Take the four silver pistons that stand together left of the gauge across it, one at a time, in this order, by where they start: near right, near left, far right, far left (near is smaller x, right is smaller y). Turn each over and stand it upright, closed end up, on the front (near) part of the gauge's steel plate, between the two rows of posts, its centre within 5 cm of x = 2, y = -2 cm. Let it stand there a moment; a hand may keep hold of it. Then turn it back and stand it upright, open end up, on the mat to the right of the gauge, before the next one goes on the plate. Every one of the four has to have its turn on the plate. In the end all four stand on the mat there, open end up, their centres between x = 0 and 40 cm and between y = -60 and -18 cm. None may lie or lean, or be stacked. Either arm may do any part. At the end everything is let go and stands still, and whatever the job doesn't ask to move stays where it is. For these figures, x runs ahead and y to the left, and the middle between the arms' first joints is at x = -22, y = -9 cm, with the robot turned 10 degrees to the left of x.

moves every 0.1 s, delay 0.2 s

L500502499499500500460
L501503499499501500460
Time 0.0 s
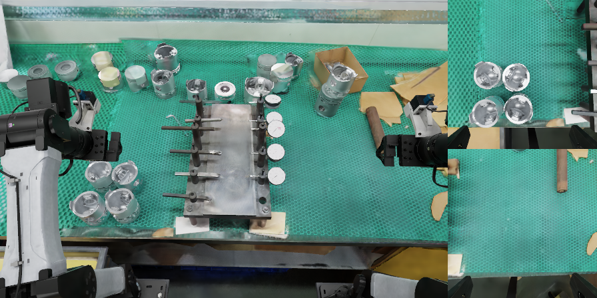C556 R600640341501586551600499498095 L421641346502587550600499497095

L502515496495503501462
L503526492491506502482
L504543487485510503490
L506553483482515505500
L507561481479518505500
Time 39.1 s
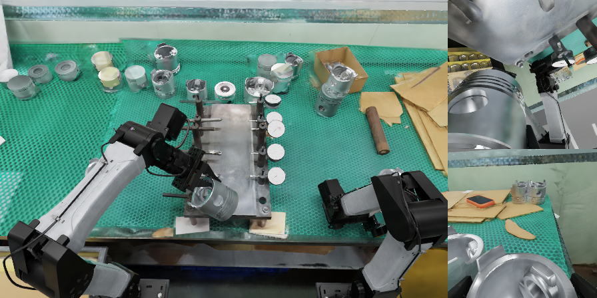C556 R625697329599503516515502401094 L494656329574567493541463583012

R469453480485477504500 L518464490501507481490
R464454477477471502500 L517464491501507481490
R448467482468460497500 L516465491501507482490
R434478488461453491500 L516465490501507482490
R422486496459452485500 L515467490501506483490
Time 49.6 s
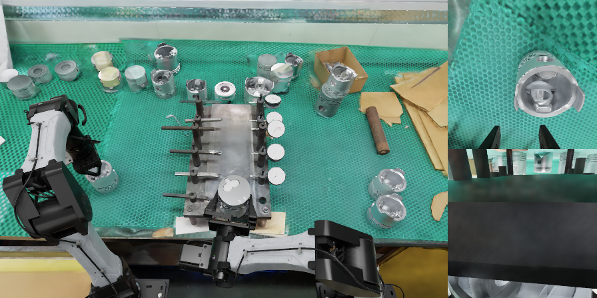C556 R504671332517502599401502517085 L400683354497600499448499586038

R502508500495500499490
R502508500495500499490
R502508500495500500490
R502508500495500500490
R502508500495500500490
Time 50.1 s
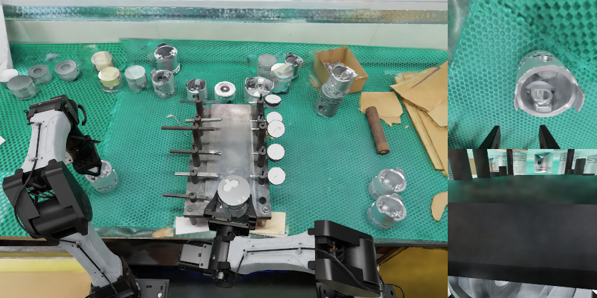C556 R503671332517502599401503517085 L400683354497600499448500586038

R502508500495500500490
R502508500495500500490
R502508500495500500490
R503486500488500501490 L499503501501500501500
R503464499481501502490 L498505503502500501500
R503464499482501503490 L497516502503502502500
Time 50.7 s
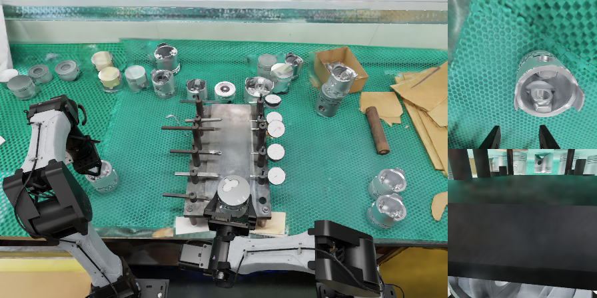C556 R503671332517503598402503517085 L400683354497600499448499586038

R503466496489500503490 L496527500503503502500
R505468496498499504490 L497535497502503501500
R502468497502499504490 L496533499503503502500
R500469498504499505490 L497530501504502502500
R500468498504499505490 L498530502503502502500
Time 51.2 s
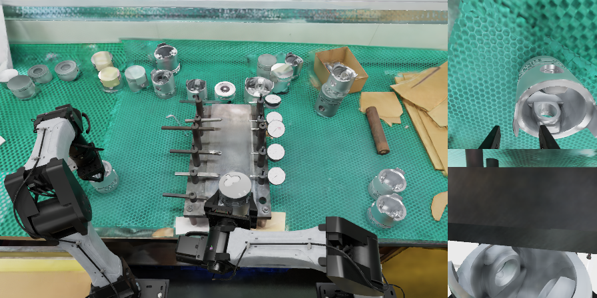C556 R504671333520522595402508519085 L399692353497600498450500586038

R501468498505499509490 L499524500502501501500
R501468498507500512490 L500519499501501501500
R509466494510502527490 L500514497
R517468490511505539490 L501510496499501500500
R533470490513508553490 L501506496
